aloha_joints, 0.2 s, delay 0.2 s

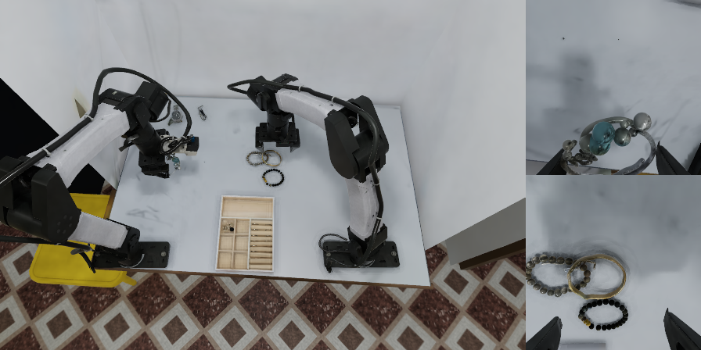R joints 36 117 91 -67 1 35, 305 -88 69, -3 -3 -100, 1 -100 3, 80. L joints -19 81 63 -71 6 65, 220 219 132, 0 -10 -100, -99 -12 1, 68. Camera -196 -45 872, 46 0 -89, 0 -100 0
[-0.329, 1.408, 1.105, -1.241, 0.103, 1.126, 0.74, 0.624, 2.044, 1.593, -1.167, 0.016, 0.618, 0.87]

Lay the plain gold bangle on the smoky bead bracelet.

[-0.329, 1.408, 1.105, -1.241, 0.103, 1.126, 0.68, 0.632, 2.052, 1.620, -1.165, 0.013, 0.625, 0.86]
